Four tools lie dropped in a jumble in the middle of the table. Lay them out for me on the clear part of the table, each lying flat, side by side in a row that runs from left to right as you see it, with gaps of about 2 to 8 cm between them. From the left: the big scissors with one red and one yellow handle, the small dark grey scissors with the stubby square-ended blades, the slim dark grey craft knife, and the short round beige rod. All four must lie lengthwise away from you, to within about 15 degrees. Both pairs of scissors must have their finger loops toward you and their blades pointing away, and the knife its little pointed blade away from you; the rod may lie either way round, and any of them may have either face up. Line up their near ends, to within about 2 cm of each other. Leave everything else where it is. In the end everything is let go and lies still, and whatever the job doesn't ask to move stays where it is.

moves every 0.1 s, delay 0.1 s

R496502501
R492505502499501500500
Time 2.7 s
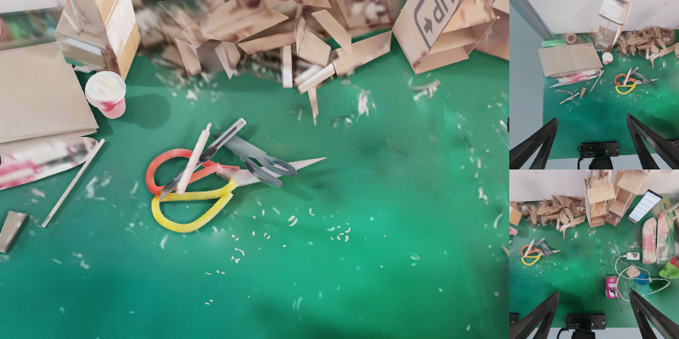C569 R569624310495587549600500509092 L433624299497587549600499508092

R481512504496503500492
R473517506495505500492
R463526509492509499489
R456532511490513499493
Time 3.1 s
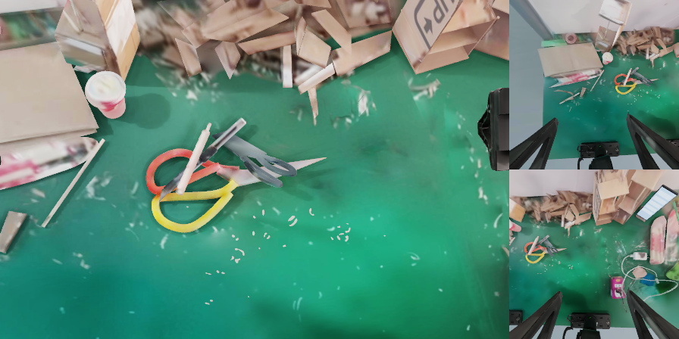C569 R561628311494589545599501511082 L433624299497587549600499508092

R448540513489516499489
R443545515490519499492
R440548516490520499489
R439549516490520499493
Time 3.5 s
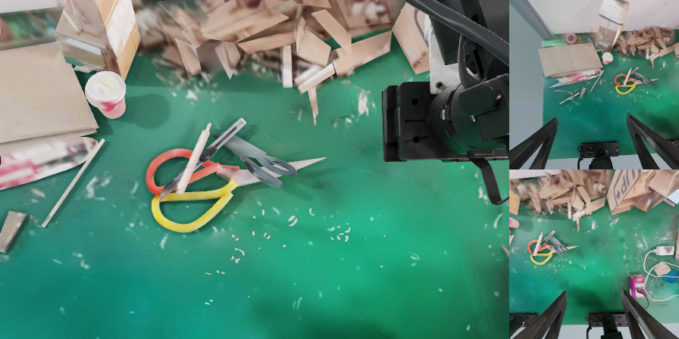C569 R540641315498595532600501504068 L433624299497587549600499508092

R438549516491520500489
R435545518493519501492
R432540519494518503489
R430540519494517503493
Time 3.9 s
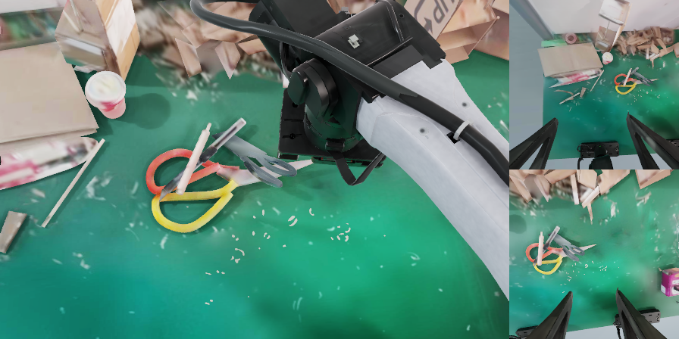C569 R518660319504598517599497490054 L433624299497587549600499508092

R430539518493516504489
R430539515492515505492
R439535511492514506489
R446531508492513506493
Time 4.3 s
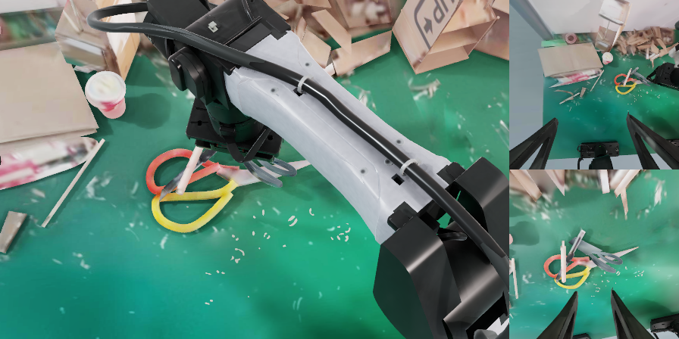C569 R495675325505600509597497477039 L433624299497587549600499508092

R458525505494510505493
R466522504496508505500
R478518500497505503500
R486515499498504502500
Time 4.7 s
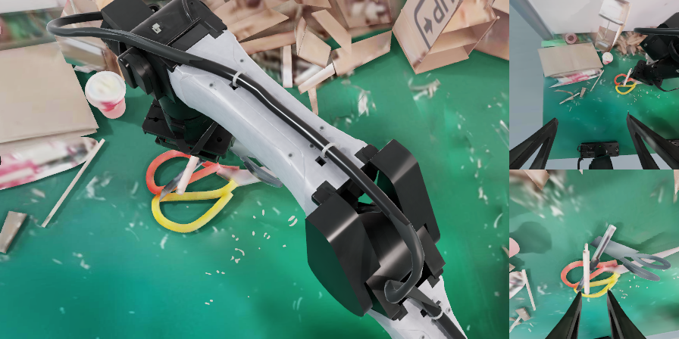C569 R483685327502600502595499469031 L433624299497587549600499508092

R491510499
R493508498
R494506499
R495506498
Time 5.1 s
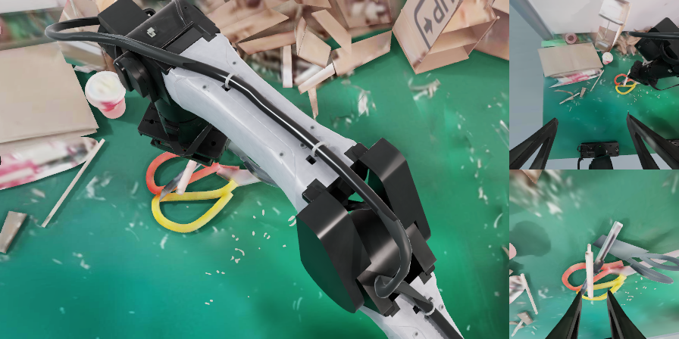C569 R482687327501600501594499466031 L433624299497587549600499508092

R496506497
R496506497
R496506497
R497506497
R498505497
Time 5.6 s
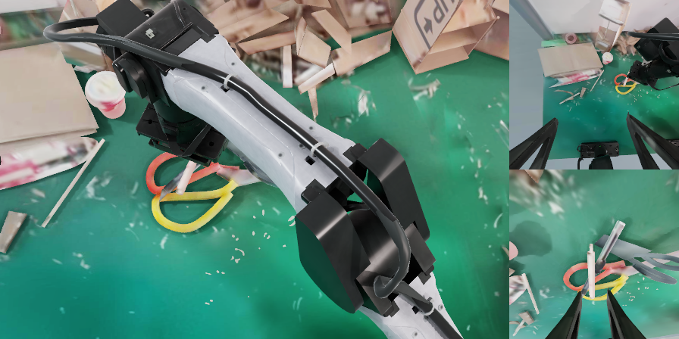C569 R481687327501600501594499466031 L433624299497587549600499508092

R500503498
R500502499
hold
hold
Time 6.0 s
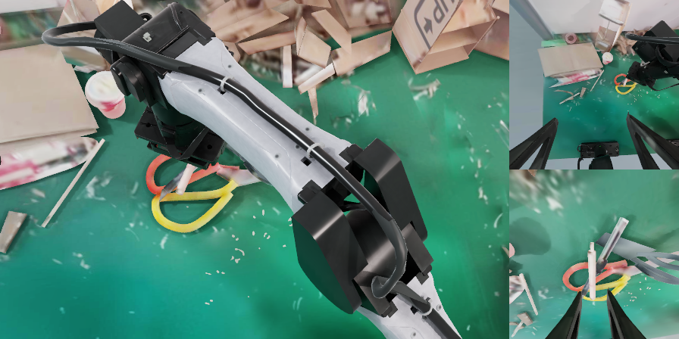C569 R481688326501600500594499466031 L433624299497587549600499508092

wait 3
R499500500
R498500499
R497503499501500501500
R496505499
R498507498
R499505499
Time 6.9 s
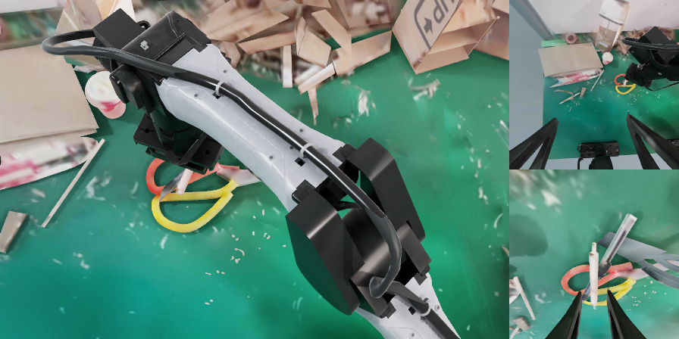C569 R480691326501600500594499466031 L433624299497587549600499508092

R500504500
R501502500
R500499501
R500497501
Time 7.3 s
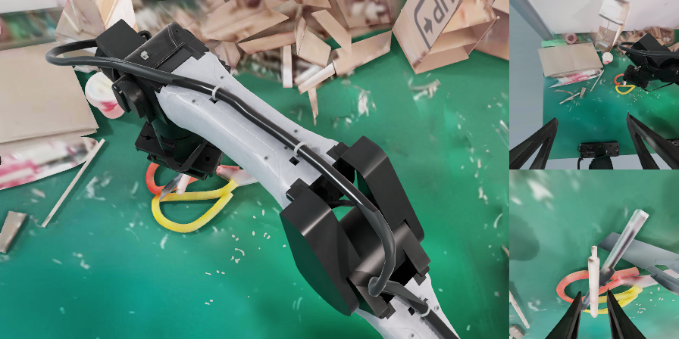C569 R480695326501600500594499466031 L433624299497587549600499508092

R499494501
R500493501
R499493501
R499493501
R500493501
R499493501
R500493501
R499493501
R500493501
R499493501
R499494501
R499494502
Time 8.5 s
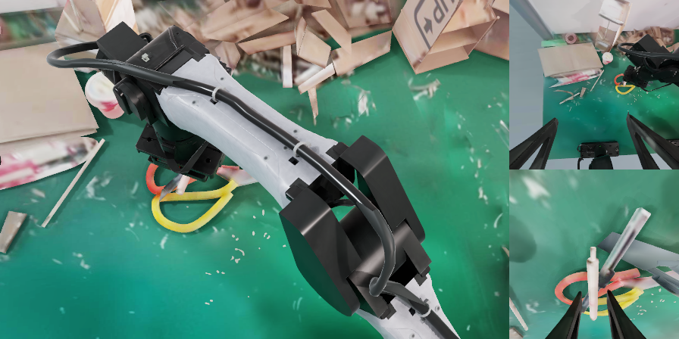C569 R480696325501600500594499466031 L433624299497587549600499508092

R499496501
R500497501
R500498501
hold
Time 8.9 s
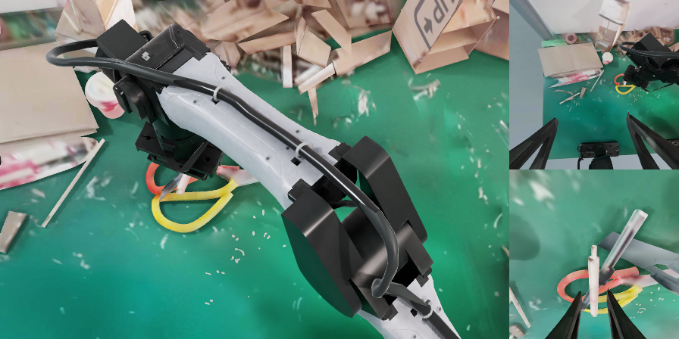C569 R480695326501600500594500466031 L433624299497587549600499508092

hold
hold
R500500501500500500474
R500499501500500500474
R500499501500500500491
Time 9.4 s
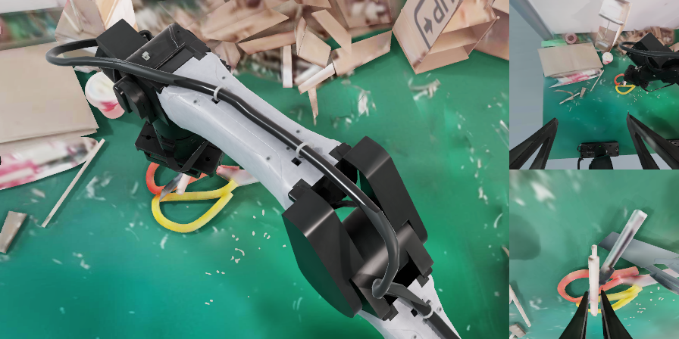C569 R480694326501600500594500466013 L433624299497587549600499508092

R499499501500500501494
R496493504502500502494
R495487506503500503494
R496482505502500502490
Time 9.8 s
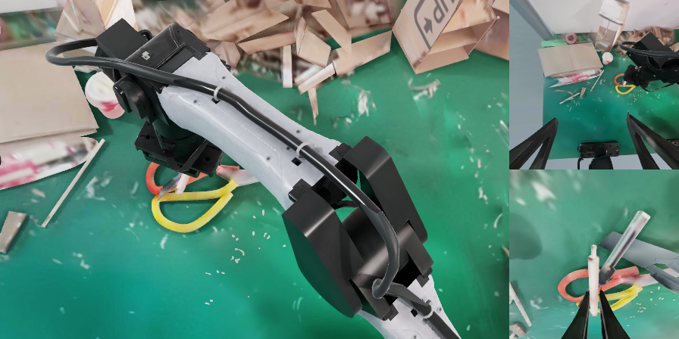C569 R480694326500600500594500466012 L433624299497587549600499508092

R499481502
R506479497500500500490
R513478492
R518478489
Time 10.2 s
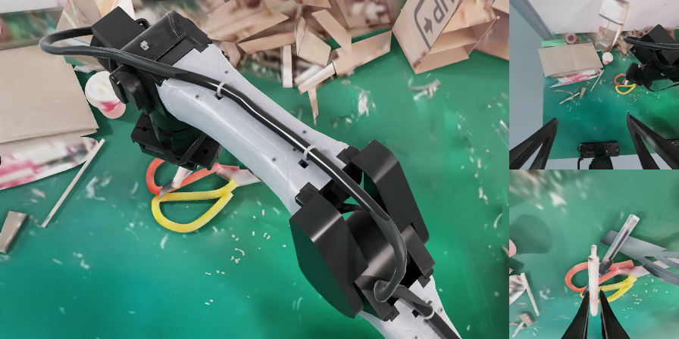C569 R480688326499600502594501466012 L433624299497587549600499508092

R523482485499500499490
R518493488
R511502496
R508508499
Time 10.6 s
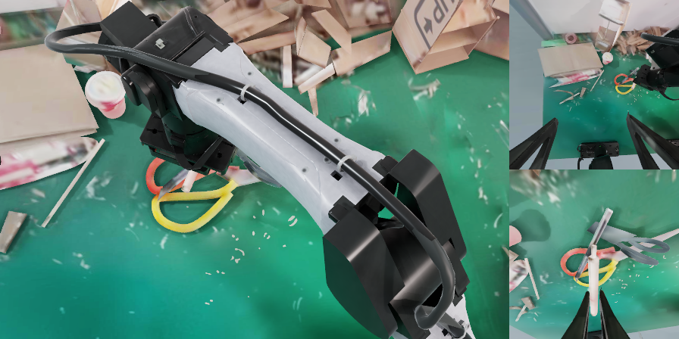C569 R484681322498600502594502466012 L433624299497587549600499508092

R507508499
R507508499
R507507500
R505506501
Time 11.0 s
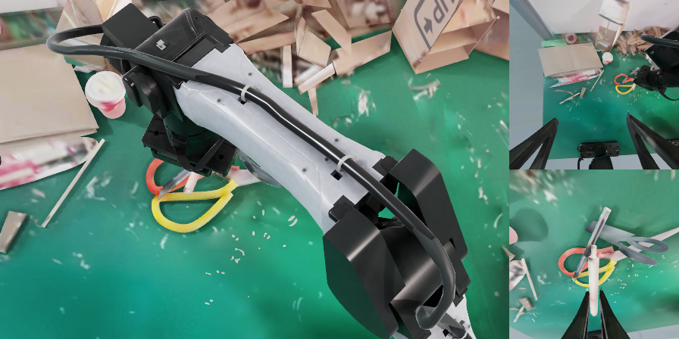C569 R485681321499600501594501466012 L433624299497587549600499508092

R503504501
R501503500
R500503500
R500503500
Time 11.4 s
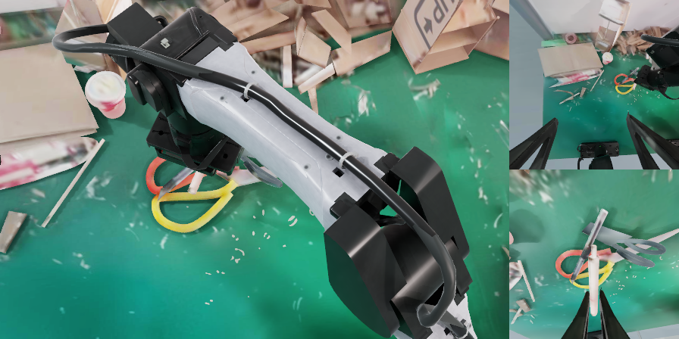C569 R486682321500600501594500466012 L433624299497587549600499508092

R500502500
R500502500
R500502500
R500502500
R500502500
R500502500
R500502500
R500502500
R500502500
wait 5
R506501496500498500490
R512500492500497500490
R530495481500492500490
R541481475503489502490
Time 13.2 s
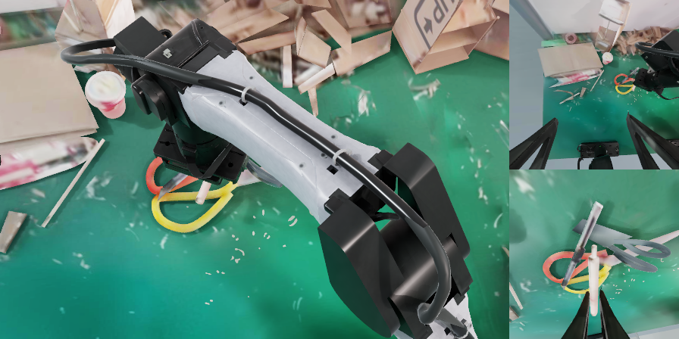C569 R489687319503600497595496468011 L433624299497587549600499508092

R554474468505485504490
R560477465505483504490
R566492460503481502490
R566504459503480502490
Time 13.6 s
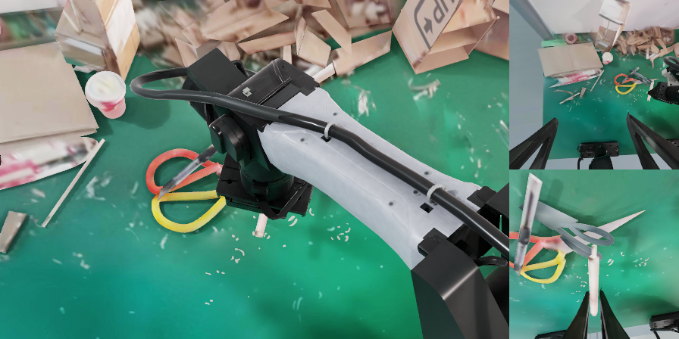C569 R508685308502600498598498479011 L433624299497587549600499508092

R565515459503479501490
R563520460503479501490
R552520467502480501490
R542518474502482500490
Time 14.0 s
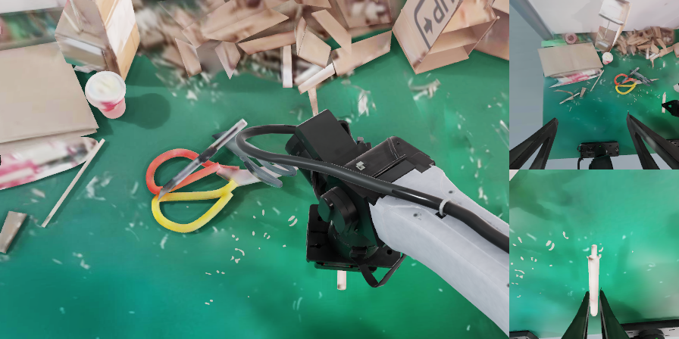C569 R528691295501600499600499493011 L433624299497587549600499508092

R524514486503486501490
R512511493503490501490
R504506500503493501490
R501503501502496501490
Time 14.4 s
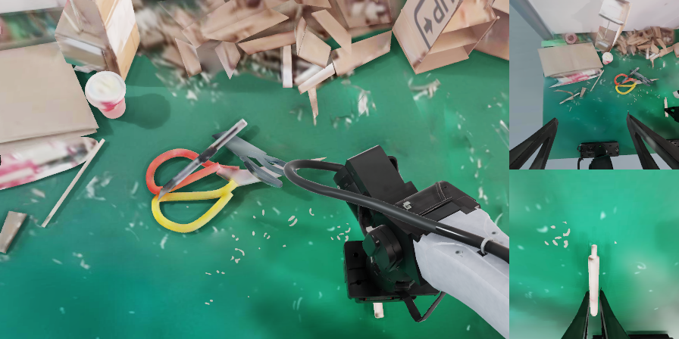C569 R539698288500600499600500506011 L433624299497587549600499508092

R500500502502498501490
hold
hold
R501498501
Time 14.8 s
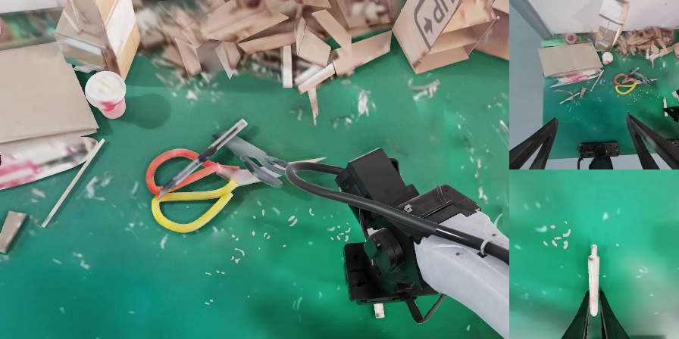C569 R540699288500600500600500509011 L433624299497587549600499508092

hold
R500498501
R499498501
R499498501
R499498501
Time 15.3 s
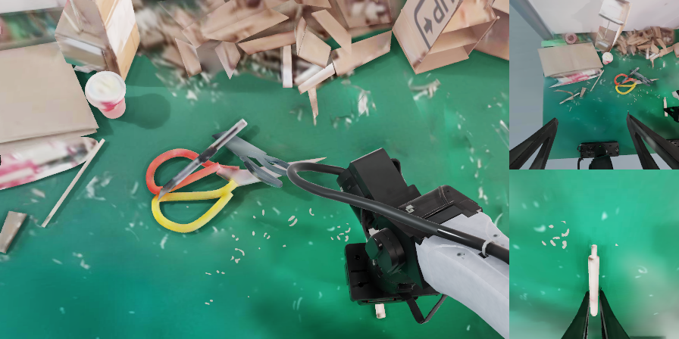C569 R540699288500600500600500509011 L433624299497587549600499508092

hold
hold
hold
R500499500500500500526
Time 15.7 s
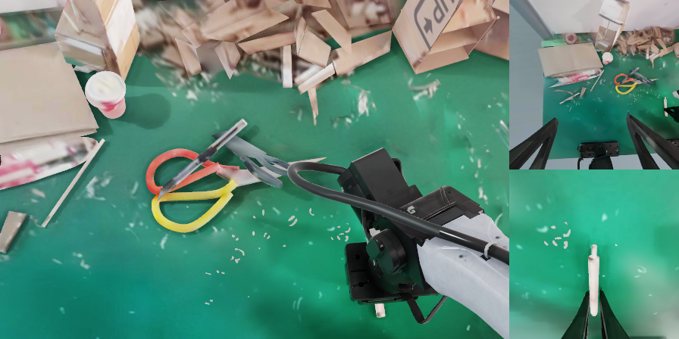C569 R540699288500600501600500509011 L433624299497587549600499508092

R500499500500500500526
R497489505502500500518
R495480510503500501500
R494466511504500501500
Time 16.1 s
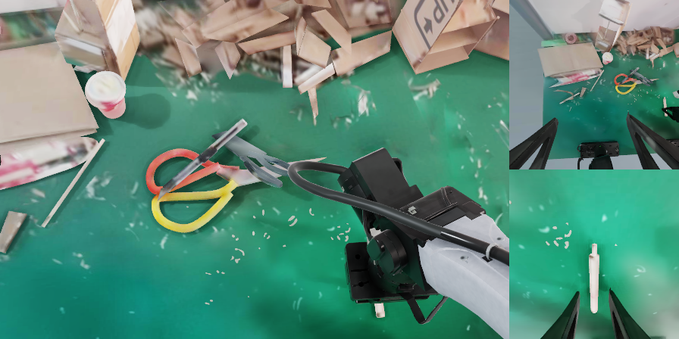C569 R540697288499600501600500510036 L433624299497587549600499508092

R495456511504500501500
R493461511503495501500
R491469512502491501500
R483484517500477499500
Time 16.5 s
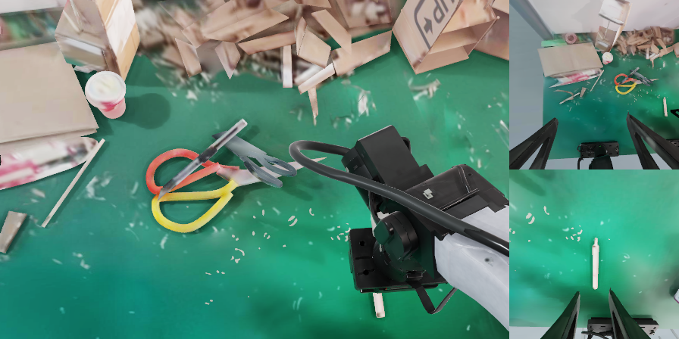C569 R539686290499600503599501511036 L433624299497587549600499508092

R475493522500464499500
R463501530499449498500
R456502536499440498500
R450501543499434498500
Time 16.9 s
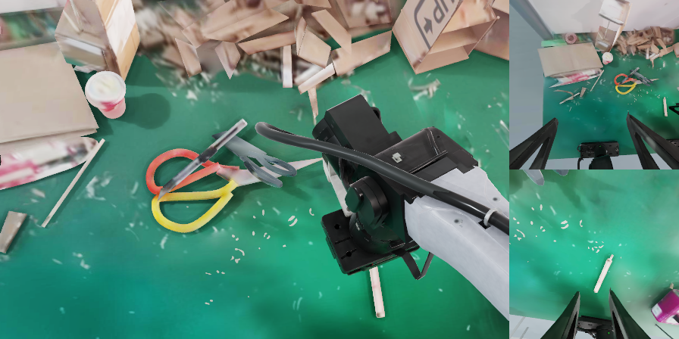C569 R533683295499600501593501538036 L433624299497587549600499508092

R448501544499431498500
R447501544500429498500
R447501544500428499500
R447501545500427499500
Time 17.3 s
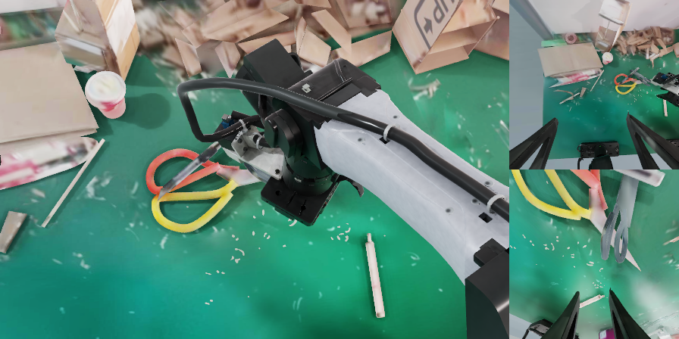C569 R513683312499600500542500591036 L433624299497587549600499508092

R447502545500427499500
R451504541501429499500
R454505537501431499500
R464507527500442499500
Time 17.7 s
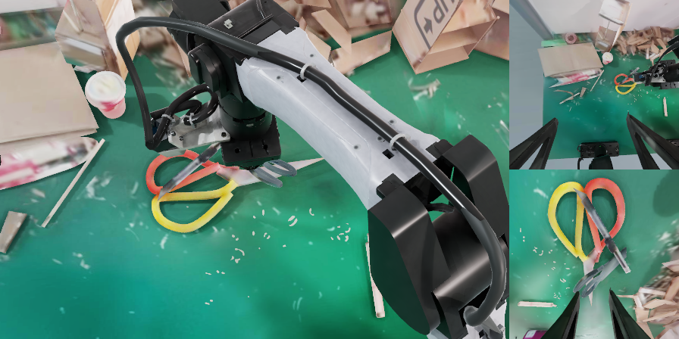C569 R497682327499600500474500597036 L433624299497587549600499508092

R471509521500452499500
R483515510500468499500
R489521505500480499500
R494521499499489498500
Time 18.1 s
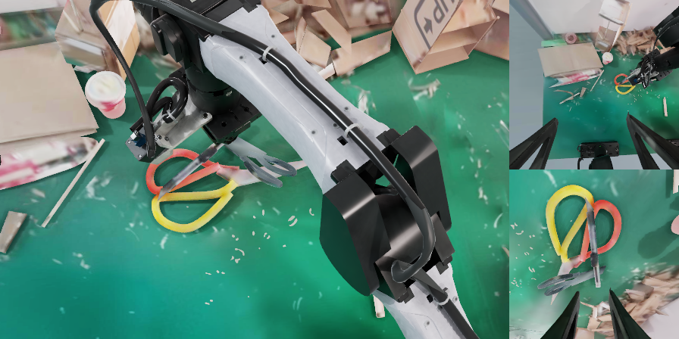C569 R489683334498600500436499577036 L433624299497587549600499508092

R497523496498494497500
R498522494497496497500
R498518493497497497500
R498514494497498497500
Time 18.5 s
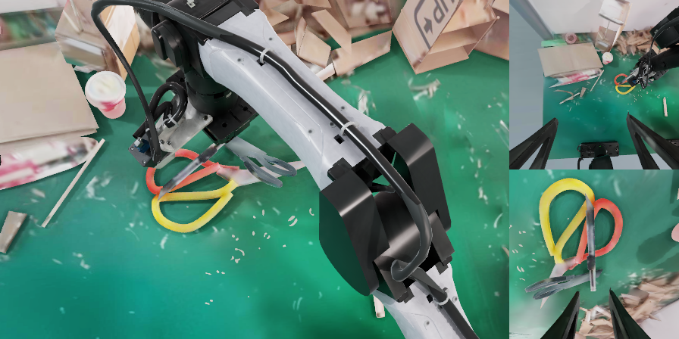C569 R489686335498600501432498573036 L433624299497587549600499508092

R498513494497498497500
R498512495497498497500
R497512495497499497500
R497510497
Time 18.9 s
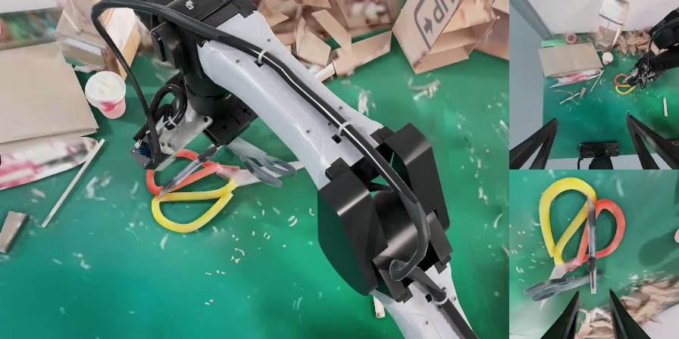C569 R488687335499600500431499572036 L433624299497587549600499508092

R498504498
R499498501
R499497501
hold
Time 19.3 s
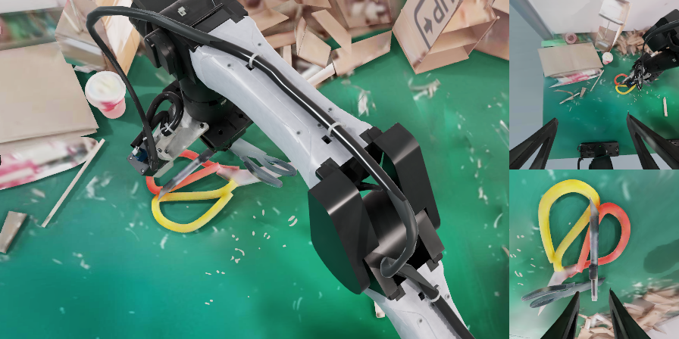C569 R488689334500600498430501571036 L433624299497587549600499508092

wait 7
R501504500
R501507500
R502513498500499500500
R503519497
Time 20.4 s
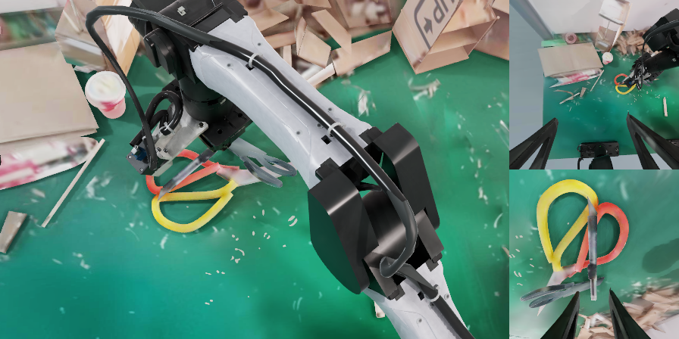C569 R487690334500600499430500572036 L433624299497587549600499508092

R504517496
R503510497
R502505499
R502502499
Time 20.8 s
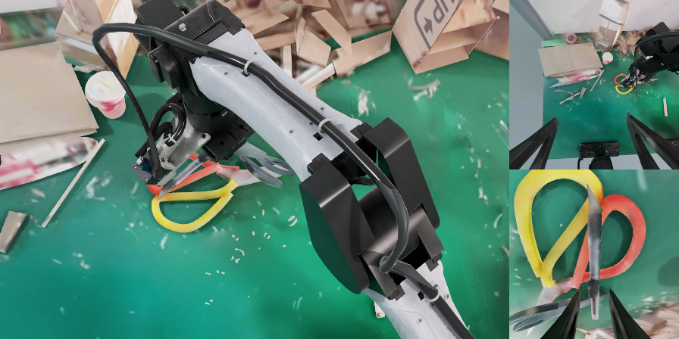C569 R488697333500600498430502572036 L433624299497587549600499508092

R502499499
R502498499
R503497499
R503497499
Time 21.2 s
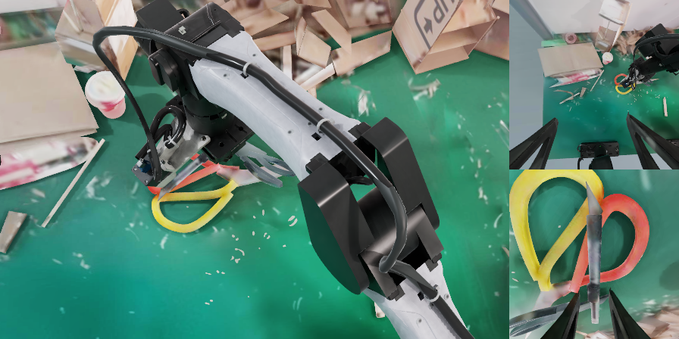C569 R488698333500600498430502572036 L433624299497587549600499508092

R502497499
R503496500
R502494501
R502494501
